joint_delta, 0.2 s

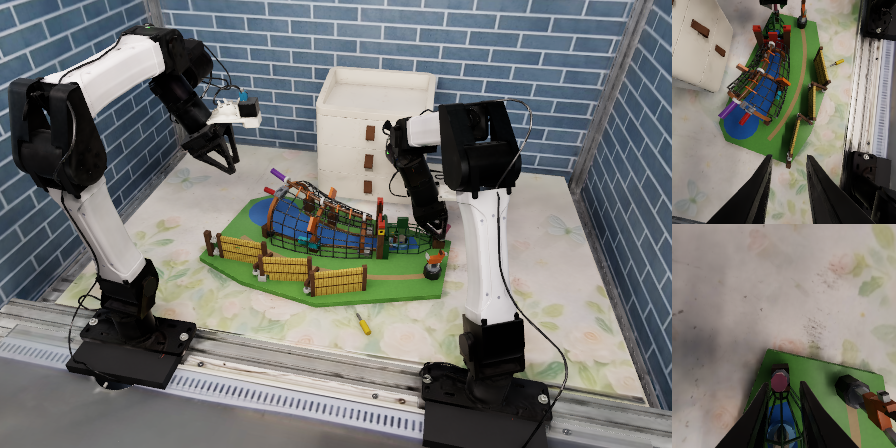R joints 25 121 91 -68 24 107, 361 -219 66, 4 -42 -90, -99 -14 2, 31. L joints -7 83 86 -84 29 72, 251 196 250, 7 -49 -87, -99 -16 1, 36. Camera -467 -153 704, 77 15 -62, 20 -98 0

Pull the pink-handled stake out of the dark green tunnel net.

R494499495513502487499 L500500500500500500501
